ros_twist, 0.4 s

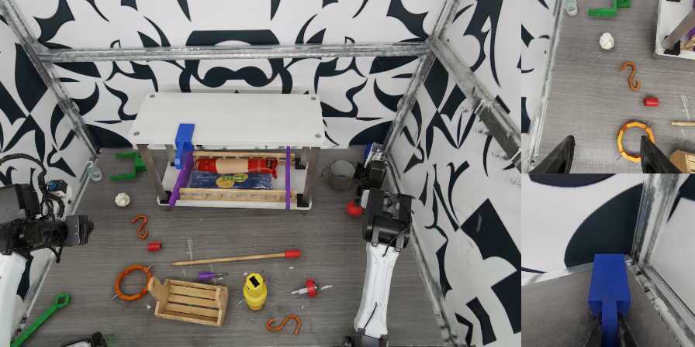R 651 -488 27, 91 -30 -29, -32 -95 0, 12. L 268 367 225, 57 6 -82, 9 -100 0, 61. Camera -110 -83 889, 63 0 -77, -1 -100 -1

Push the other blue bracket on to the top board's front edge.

right_twist: {linear: {x: -0.077, y: 0.035, z: 0.173}, angular: {x: -0.01, y: 0.01, z: 0.03}}
right_gripper: {position: 0.000}
left_twist: {linear: {x: 0.000, y: 0.000, z: 0.000}, angular: {x: 0.00, y: 0.00, z: 0.00}}
left_gripper: {position: 0.060}
